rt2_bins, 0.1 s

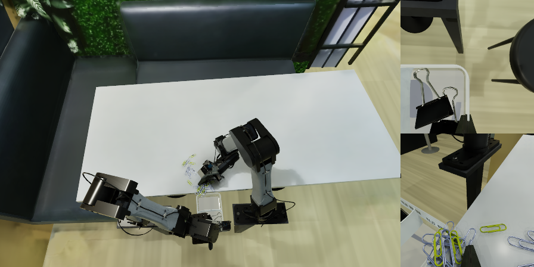R 128 3 12, -52 76 -38, 83 56 -1, 0. L -52 -27 -8, 1 -42 -91, -100 -4 0, 2. Camera -134 -10 965, 46 1 -89, -2 -100 -2

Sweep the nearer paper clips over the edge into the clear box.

0 126 128 128 128 127 117 255 131 132 125 129 128 128 255
